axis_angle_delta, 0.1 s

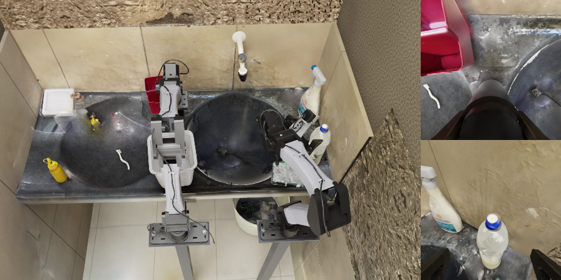R 255 -263 240, 47 -81 -34, -86 -51 3, 92. L 479 200 117, 39 0 -92, 1 -100 0, 58. Camera -437 95 1290, 54 -2 -84, -4 -100 0

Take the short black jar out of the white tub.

left position: 0.3 0.2 -1.5; rotation: -0.92 -0.19 0.35 0.1; gripper: 5.2
